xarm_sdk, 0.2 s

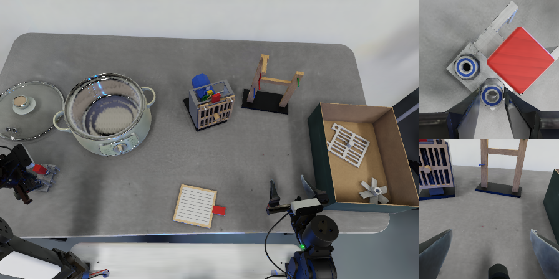R 235 -274 102, 95 14 -28, 14 -99 -2, 87. L 250 463 33, 16 -20 -97, -78 -63 0, 27. Camera 15 -4 852, 42 -6 -90, -1 -100 6
right.set_servo_cartesian([235.3, -273.7, 102.3, -176.1, -73.9, 4.4])
right.set_gripper_position(850)
left.set_servo_cartesian([249.6, 463.3, 32.5, -179.9, -15.1, -51.3])
left.set_gripper_position(266)

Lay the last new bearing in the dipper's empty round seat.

right.set_servo_cartesian([235.3, -273.6, 102.5, -176.1, -74.0, 4.5])
left.set_servo_cartesian([249.6, 462.1, 28.1, -179.8, -15.2, -51.3])
left.set_gripper_position(0)
